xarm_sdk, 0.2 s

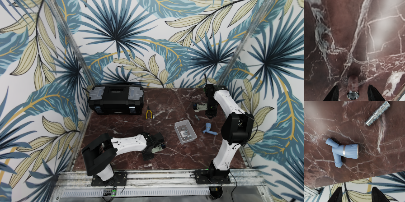R 355 -357 142, -9 -25 -96, 94 -35 0, 38. L 131 83 28, 0 0 -100, -97 -26 0, 39. Camera -91 64 896, 61 -2 -79, -2 -100 1
right.set_servo_cartesian([355.1, -357.4, 141.8, -179.8, 15.2, 69.8])
right.set_gripper_position(353)
left.set_servo_cartesian([131.2, 82.7, 28.1, 179.8, -0.1, -75.1])
left.set_gripper_position(369)

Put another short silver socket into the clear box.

right.set_servo_cartesian([354.9, -357.5, 141.7, -179.8, 15.2, 69.9])
right.set_gripper_position(356)
left.set_servo_cartesian([131.6, 80.9, 21.1, 179.6, 0.1, -75.6])
left.set_gripper_position(371)
